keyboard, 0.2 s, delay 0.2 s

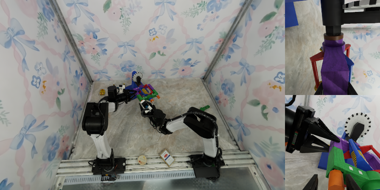R 7 700 482, -53 1 85, 81 -30 51, 38. L -52 697 569, 84 17 51, 15 -98 8, 28. Camera 859, 1 78 62, 100 -1 0

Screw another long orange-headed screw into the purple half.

L> x6
